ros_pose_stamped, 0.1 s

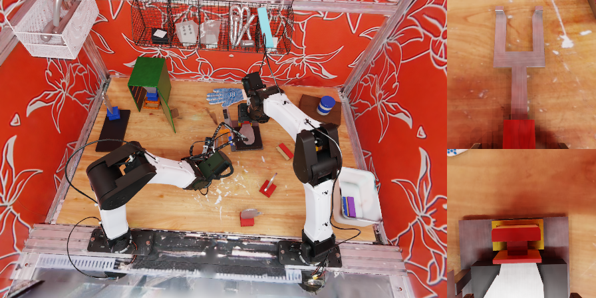R 475 -101 98, 40 8 -91, 12 -99 -3, 63. L 306 45 14, 68 -3 -73, -5 -100 0, 50. Camera -118 -13 857, 50 1 -86, 6 -100 2
right_pose: {position: {x: 0.4748, y: -0.1010, z: 0.0976}, orientation: {x: -0.977, y: -0.056, z: -0.205, w: 0.029}}
right_gripper: {position: 0.0629}
left_pose: {position: {x: 0.3063, y: 0.0452, z: 0.0137}, orientation: {x: 0.930, y: -0.024, z: 0.366, w: 0.008}}
left_gripper: {position: 0.0500}

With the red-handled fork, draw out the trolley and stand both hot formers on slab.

right_pose: {position: {x: 0.4710, y: -0.1005, z: 0.1138}, orientation: {x: -0.974, y: -0.060, z: -0.215, w: 0.034}}
right_gripper: {position: 0.0640}
left_pose: {position: {x: 0.3064, y: 0.0452, z: 0.0137}, orientation: {x: 0.930, y: -0.024, z: 0.366, w: 0.008}}
left_gripper: {position: 0.0505}
